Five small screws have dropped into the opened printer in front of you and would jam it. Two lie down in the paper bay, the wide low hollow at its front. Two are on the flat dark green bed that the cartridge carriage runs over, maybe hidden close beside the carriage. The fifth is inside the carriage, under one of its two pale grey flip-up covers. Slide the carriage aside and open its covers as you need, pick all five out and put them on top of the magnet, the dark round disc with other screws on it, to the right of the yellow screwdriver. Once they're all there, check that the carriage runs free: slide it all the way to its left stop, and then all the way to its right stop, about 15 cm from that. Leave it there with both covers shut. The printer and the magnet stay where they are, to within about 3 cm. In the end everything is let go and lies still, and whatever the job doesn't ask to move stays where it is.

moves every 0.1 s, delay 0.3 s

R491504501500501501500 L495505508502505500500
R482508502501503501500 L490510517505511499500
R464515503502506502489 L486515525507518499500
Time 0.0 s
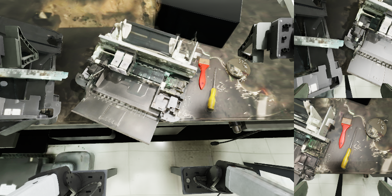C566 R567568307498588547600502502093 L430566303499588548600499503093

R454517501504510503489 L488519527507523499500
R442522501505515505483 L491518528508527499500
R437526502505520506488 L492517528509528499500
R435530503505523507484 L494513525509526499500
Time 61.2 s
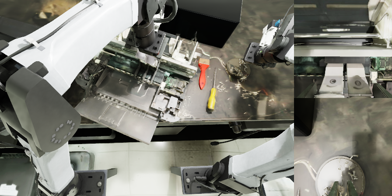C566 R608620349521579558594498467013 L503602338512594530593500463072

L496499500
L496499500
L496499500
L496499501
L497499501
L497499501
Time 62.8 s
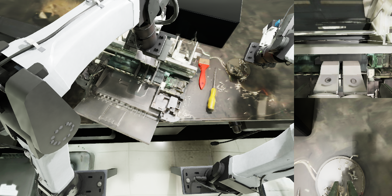C566 R608620349521579558594498467013 L505603336513595529592499461092

R483497490 L461452501511498496500
R468492481504501502500 L437461503508499498492
R456484478507502503500 L420474508505500500492
R442480470508503504500 L414487508502502502492
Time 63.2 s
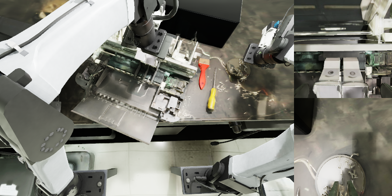C566 R607622346520580556595499467013 L501594335516593534593498463089

R437481464509504505500 L415494505500504503492
R434483461509506506500 L419494503500506502492
R435484460509507506500 L422491503501507502492
R436485460508509506500 L428490502501507502492
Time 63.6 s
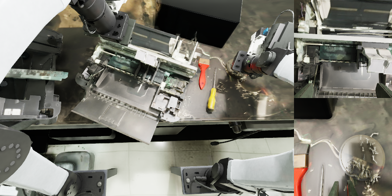C566 R587618336515577562596505471013 L472586338514591538595498468077

R438486459508510507500 L435487504503508501492
R440488459508511507500 L446484509505508501492
R442488459508513507500 L452489511504507501492
R442488466509514507500 L462497511502507501492
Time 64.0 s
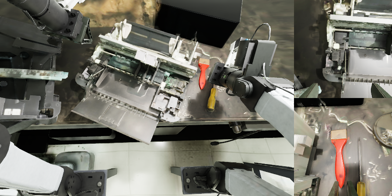C566 R560613322509572569596513474013 L446584336514593535595498469065

R442488473510516507500 L468500510501506501492
R440489487507517506500 L477500509501505501492
R435486501505517505500 L484500508501504501492
R429479521504515507505 L488501508501503501492
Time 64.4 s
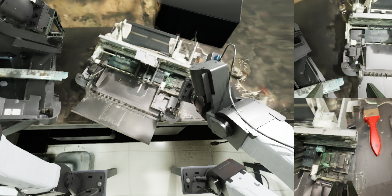C566 R533611307502569572596520478013 L433581337515592537594499466054

R425480530503512507505 L489502507501502500495
R424485536500509506506 L490502507
R422490538498506505500 L491502507
R422493539497504505505 L493502507
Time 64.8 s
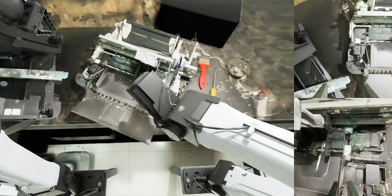C566 R509611308507573568594519470017 L430580338515592537593499464044

R421497538495502505500 L493503507
R436515535493501501500 L493503507
R452531533492501498500 L492503506
R477543526492501495500 L494503505
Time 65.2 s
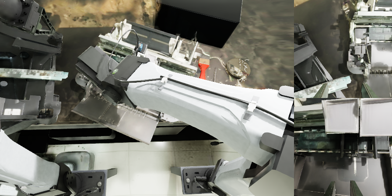C566 R484611320509577563593517466023 L430580338515591538593499463044

R493545522493501494500 L497501503
R503535520495501494500 L499500502
R504526520497501495500
R502517516499500496500
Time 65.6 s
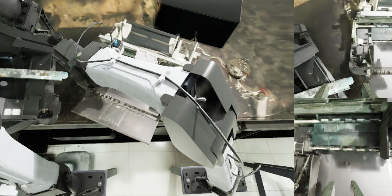C566 R473624326512583554593509465023 L428581339515592537593499463044

R500512513499500497500
R499506511
R499503510
R500501508
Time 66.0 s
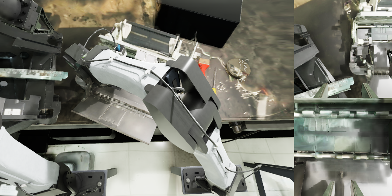C566 R475632329516585551593503464023 L428581339516591537593499463044

R500501508
R500501508
R500501508
R501501507
R501501505
